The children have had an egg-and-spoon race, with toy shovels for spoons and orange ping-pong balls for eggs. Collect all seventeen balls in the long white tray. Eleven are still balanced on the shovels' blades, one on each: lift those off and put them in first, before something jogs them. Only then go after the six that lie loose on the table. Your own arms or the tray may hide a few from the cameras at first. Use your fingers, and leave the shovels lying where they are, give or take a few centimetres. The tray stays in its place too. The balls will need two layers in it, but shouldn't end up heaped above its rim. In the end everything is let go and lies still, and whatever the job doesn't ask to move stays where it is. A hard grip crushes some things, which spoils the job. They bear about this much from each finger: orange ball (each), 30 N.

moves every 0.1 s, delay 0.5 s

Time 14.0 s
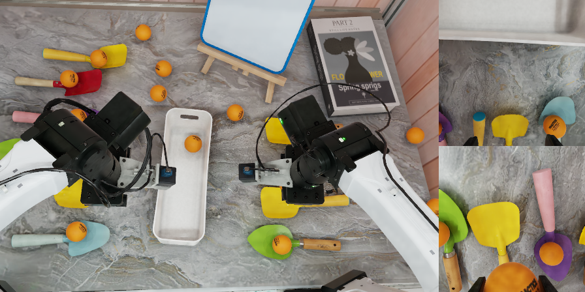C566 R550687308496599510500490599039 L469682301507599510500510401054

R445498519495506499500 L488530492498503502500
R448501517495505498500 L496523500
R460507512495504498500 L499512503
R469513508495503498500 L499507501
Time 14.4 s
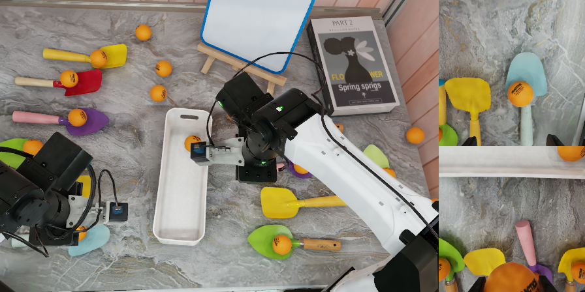C566 R529683316497600507500493600039 L451686286506599510504510401056

R485516502495503498500 L497505499
R493515500496503499500 L496505497
R497510499497502500500 L495505496
R497507499 L495505495
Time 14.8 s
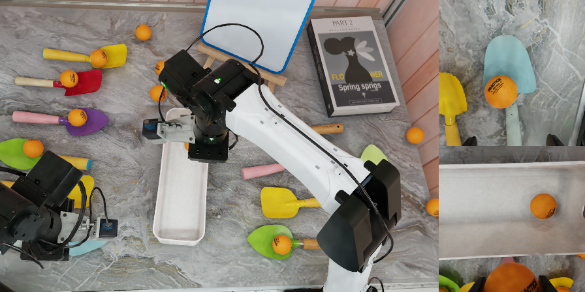C566 R509682323496600506503494600039 L447695283503600507502507400056

R497507499 L495505494
R497507499 L495505495
R497507499 L495505495
R498506499 L495505495
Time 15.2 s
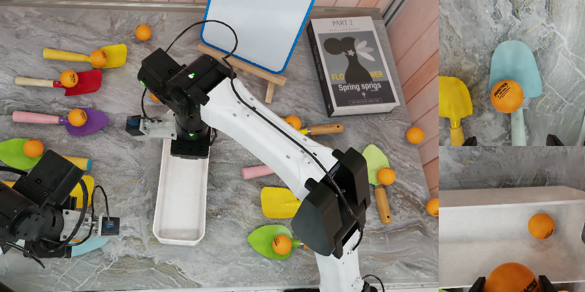C566 R504686325499600504505496600039 L448695284504599509502509400056

R498506499 L495505494
R498506499 L495505494
R497506499 L495503495
R497507499 L496502497
R498506500 L496502497
R498506500 L496502496
R498506500 L497502496
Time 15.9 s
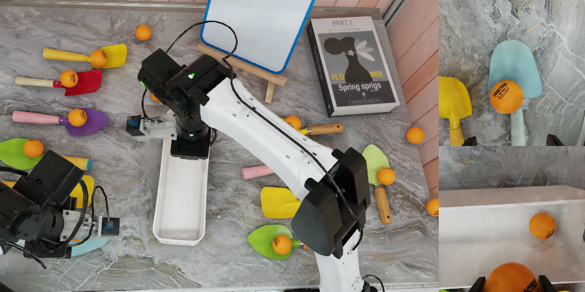C566 R504686325499600504505497600039 L448696284504600508502508400056

R498506500 L496502496
R498506500 L496502496
R498506500 L497502496
R498505500 L497502496
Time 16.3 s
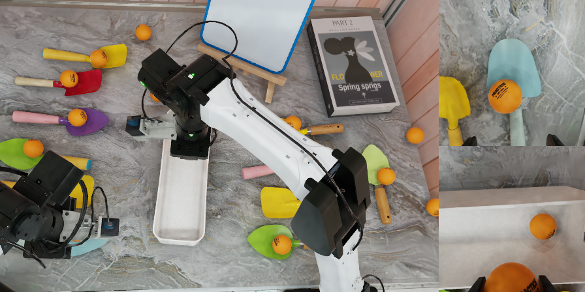C566 R504686325498600503506497600039 L448696284504600508501508400056

R499504500 L496502496
R499504500 L496502496
R499503501 L496502496
R499503501 L497502496
R499503501 L497502496
R499503501 L497501497
R499502501 L497501497
L497501497
L498501497
L498501497
